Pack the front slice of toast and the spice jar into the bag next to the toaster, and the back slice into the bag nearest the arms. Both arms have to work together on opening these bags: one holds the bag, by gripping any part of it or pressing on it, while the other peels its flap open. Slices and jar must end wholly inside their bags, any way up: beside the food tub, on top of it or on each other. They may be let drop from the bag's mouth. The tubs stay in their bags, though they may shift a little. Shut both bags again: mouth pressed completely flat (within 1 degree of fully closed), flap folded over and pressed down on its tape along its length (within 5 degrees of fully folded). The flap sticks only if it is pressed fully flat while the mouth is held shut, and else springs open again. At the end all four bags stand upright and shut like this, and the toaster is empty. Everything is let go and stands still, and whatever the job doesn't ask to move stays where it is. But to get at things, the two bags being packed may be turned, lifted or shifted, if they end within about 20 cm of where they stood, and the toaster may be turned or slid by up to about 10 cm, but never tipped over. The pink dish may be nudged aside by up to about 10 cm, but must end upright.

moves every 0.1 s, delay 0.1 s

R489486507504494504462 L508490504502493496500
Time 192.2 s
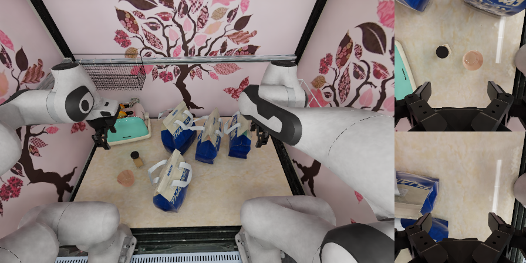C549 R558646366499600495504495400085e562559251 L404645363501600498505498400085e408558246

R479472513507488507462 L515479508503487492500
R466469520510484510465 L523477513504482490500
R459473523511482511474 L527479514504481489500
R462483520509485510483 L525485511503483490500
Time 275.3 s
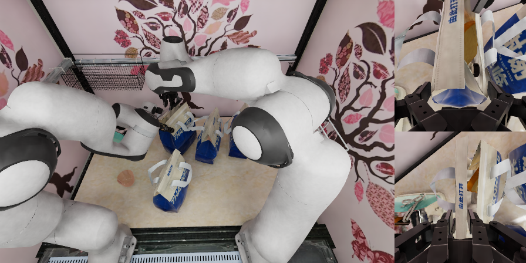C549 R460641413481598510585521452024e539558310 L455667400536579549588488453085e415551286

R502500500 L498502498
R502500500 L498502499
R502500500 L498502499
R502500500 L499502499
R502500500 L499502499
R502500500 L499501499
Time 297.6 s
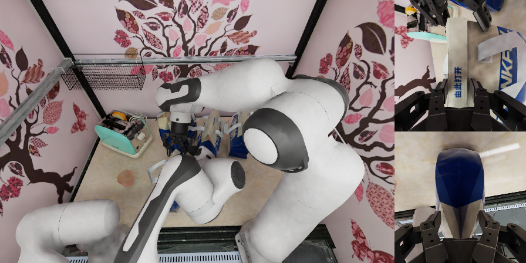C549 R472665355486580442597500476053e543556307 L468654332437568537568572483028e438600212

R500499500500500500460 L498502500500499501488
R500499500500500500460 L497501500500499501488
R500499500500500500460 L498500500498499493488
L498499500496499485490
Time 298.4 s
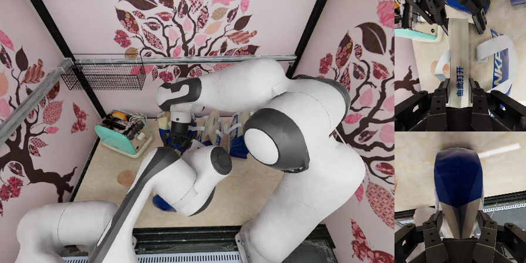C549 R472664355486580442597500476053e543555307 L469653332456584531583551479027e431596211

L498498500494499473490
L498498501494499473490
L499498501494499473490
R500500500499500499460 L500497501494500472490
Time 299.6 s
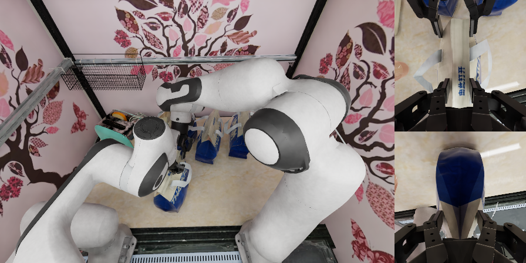C549 R472664355486580442597500476052e543555307 L468652332498598520597507475030e416590211

L500500500501499499528
L500499501502499500519
L500497501502500500510
R499500502 L501496501
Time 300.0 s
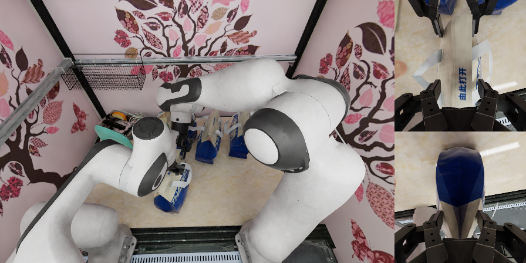C549 R472664354486580441597499476052e543555307 L468653331499598520597506476058e416590211

R499500502 L501496501
R499500502 L501496501
R499500502 L501496501
R499500502 L501496501
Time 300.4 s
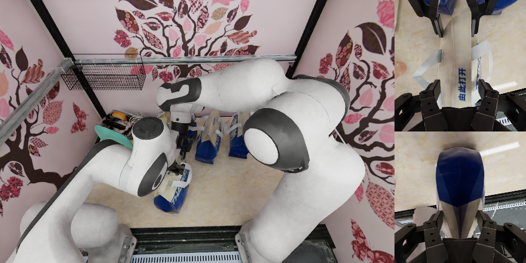C549 R472664354486580441597499476052e543555307 L468652332499598520597506476058e416591211

R499500502 L501496501
L501497501
L501498500
L499480503
L497462505
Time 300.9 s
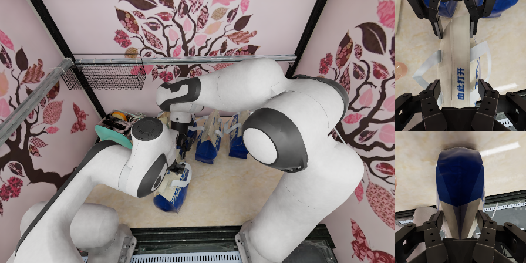C549 R472664355486580441597499476052e543556307 L469651332499598522597506476058e416591210

L488452506
L479449506
L473463505499499503500
L472477503498499503500
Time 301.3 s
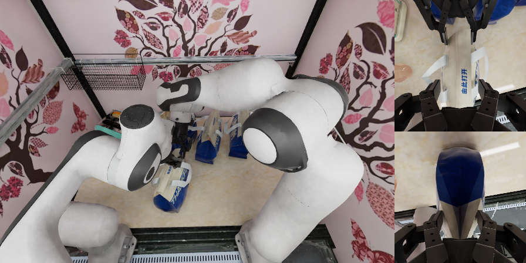C549 R472664355486580441597499476052e543556307 L467640333501597523597504476058e415592210

L474488501498499504500
L477493500498499504500
L479496500499499504500
L479497500499499503500
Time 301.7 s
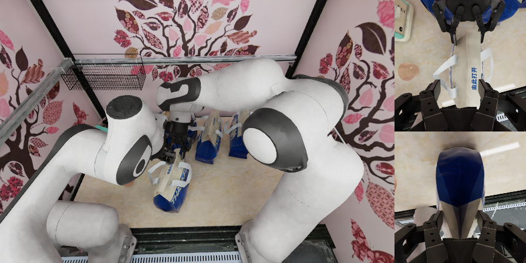C549 R472664355486580441597499476052e543556307 L461636334501597523597505476058e415593210

L479497500499499503500
L479497499498499503500
L480497499498500503500
L483498499498500503500
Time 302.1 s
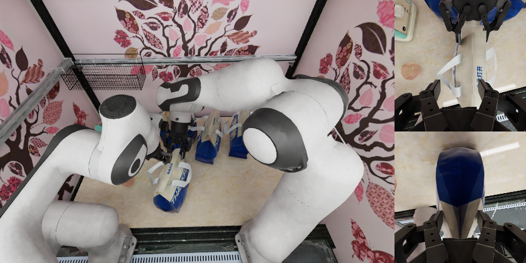C549 R472664355486580441597499476052e543556307 L459635334501597523597505476058e415594209

L486498500499499503500e509505498
L488499500499499503500e510504499
L489499499499499503500
L490499499498499503500
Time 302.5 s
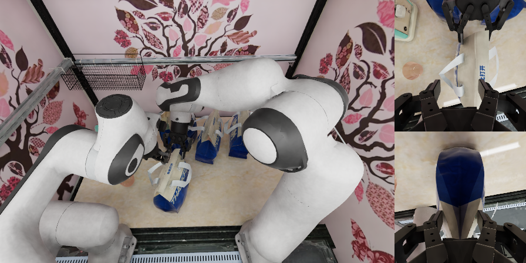C549 R472664355486580441597499476052e543556307 L457635334501597523597505476058e415594209

L490499499498499503500
L491499500498499503500
L491499500498499503500
L491499500498499503500
R501500500500500500533 L481500510498506506484
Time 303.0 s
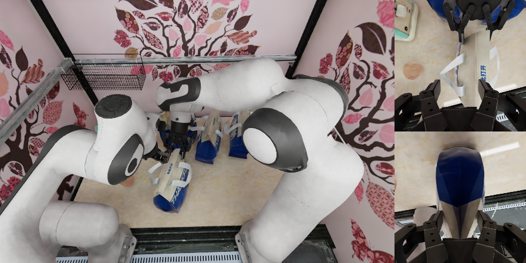C549 R472664355486580441597499476052e543556307 L457635334501597523597505476058e415595209

R501500500500500500533 L471501521497512508484
R501500500500500500533 L470502524497513508488
R503487508501502500526 L471503529496514507500
R504474515502504500518 L472504531496515507500
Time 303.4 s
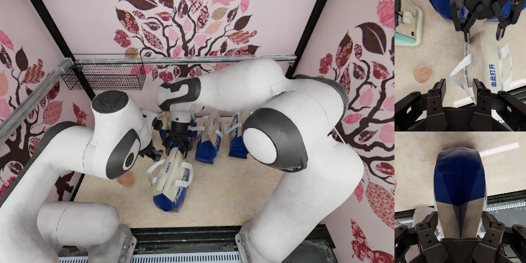C549 R472664355486580441597499476072e543556307 L450635338497597523594511466042e418593210

R505463522502506500509 L473504533496516507500
R505453520502508499500 L472504534495517508500
R505448516502509499500 L472505535495517508500
R504448511503509499500 L473504535495517508500
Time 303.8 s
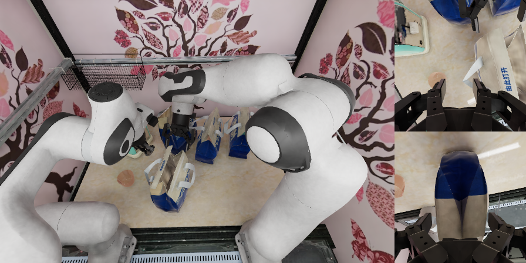C549 R473654362483581444596499470085e546555306 L441636347493597521585517450042e419584216

R510450509503509499500 L471503537496518508500
R516453509503509499500 L470502540496520508500
R517462508502508499500 L474501536496517507500
R526471510502509499500 L475501536495517507500
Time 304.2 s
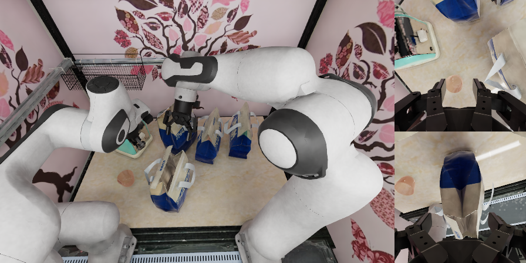C549 R477640365480583448593499463085e550553302 L432637355489597521573522435042e420576223

R533478512502509499500 L475501536495517508500
R536483512501508499500 L475501536496517507500
R540486513501508499500 L474501537496517507500
R541487512501509499500 L473502537496517507500
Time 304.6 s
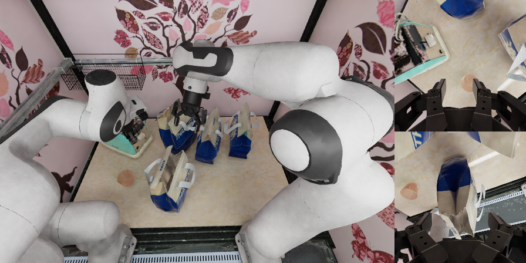C549 R487634371477584451590499456085e554552299 L425638363486597521559525423042e421569231

R542488512502509499500 L473502537496517507500
R543488511502509500500 L472502538496517508500
R544489511502508500500 L472503538496517508500
R544489510502508500500 L472503539496517508500
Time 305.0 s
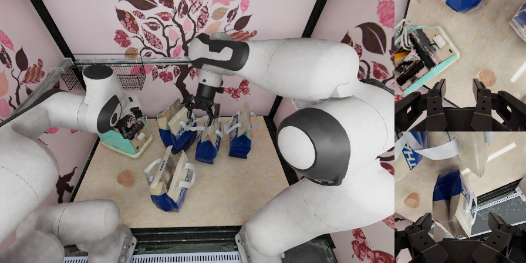C549 R500631377475586455585498448085e558552297 L416638372482596521543527414042e420563240

R543490510502508500500 L472504539496517507500
R543490510502508501500 L472504540496517507500
R542490511502507501500 L472505540497518507500
R529492506502504501500 L471508543497519508500
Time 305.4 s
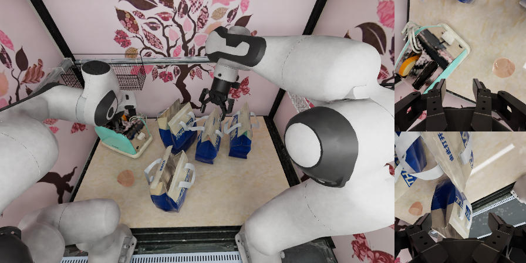C549 R512629382472587459581498441085e561551295 L409639379479595522528527408042e419559247

R515495501 L470510545496521508500
R503497498 L475510540496517507500
R498498496 L476513542496517507500
R498499496 L476515545496519508500
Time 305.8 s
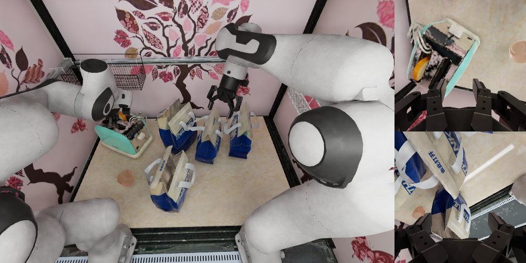C549 R518627384471587461578498438085e562551294 L401641390476594524506526404042e417554259

R498499496 L480514540497517507500
R498499496 L480517542497517507500
R498499496 L479520545497518508500
R498499496 L482519541497516507500
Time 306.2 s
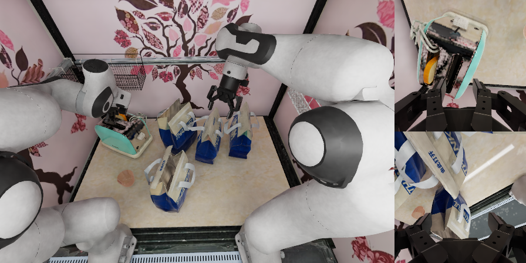C549 R518627384471587461579498438085e562551294 L395645399474593527487524404042e415552269

R498499497 L482522544497517507500
R499500497 L482523546497518507500
R500500498 L483522545497517507500
R500501498 L485521542498512505500
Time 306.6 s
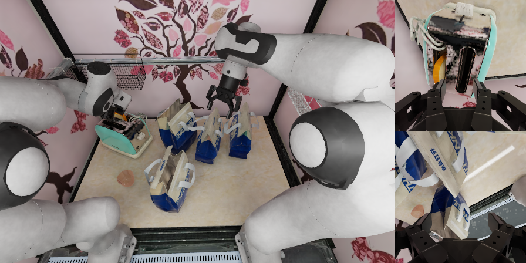C549 R517627383471587461580499440085e562551294 L391650408472592529469520407042e412551280

R501501498 L487519539498507503500
R501502498 L490516535499504502500
R501502498 L491513531
R501502498 L492511527
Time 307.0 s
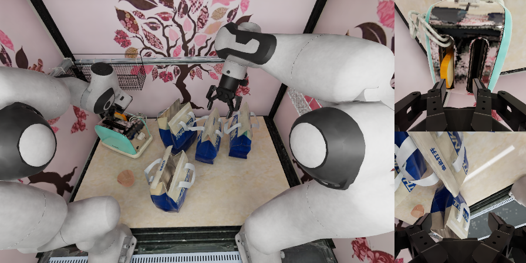C549 R517627383471587461580499440085e562551294 L389654416472591529463518409042e409551289

R501501499 L493510524
L493509522
L493509520
L493509520
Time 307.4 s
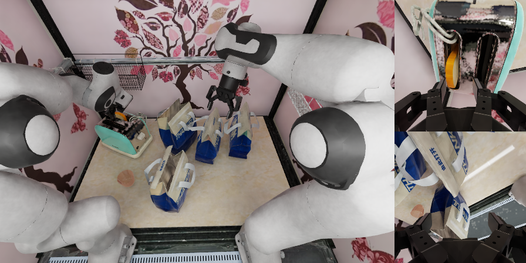C549 R517627383471587461580499440085e562551293 L387655419472591529463517409042e408552294

L494509519
L494508517
L495507514
L496506512
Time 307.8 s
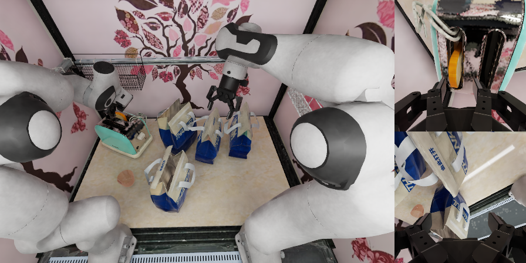C549 R518627383471587461580499440085e563551293 L387656422472591529462517409042e407552296

L496506511
L496505510
L496505510
L496505510
L496505510
L496505509
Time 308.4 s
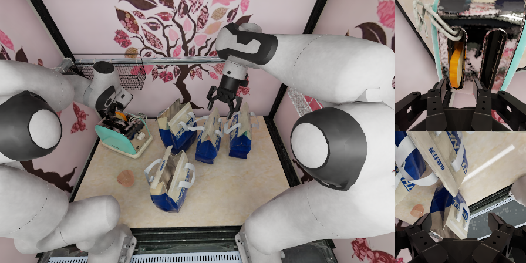C549 R518627383471587460580499440085e563551293 L387656422472591529462517409042e407552297

L497505508
L498505506
L500503504
L500501504
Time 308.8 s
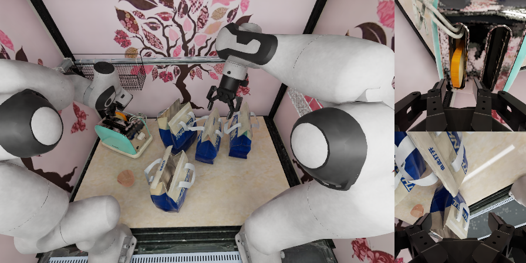C549 R518627383471587460580499440085e563551293 L386658423472591529462517409042e406553298

L500501503
L500501503
L500501502
L500501502
L500501502
L500501502
L500501502
L500501502
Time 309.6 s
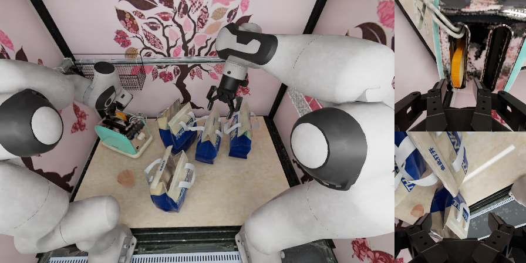C549 R518627383471587461580500440085e563551293 L386657424471591529462517409042e406553299

L500501502
hold
hold
hold
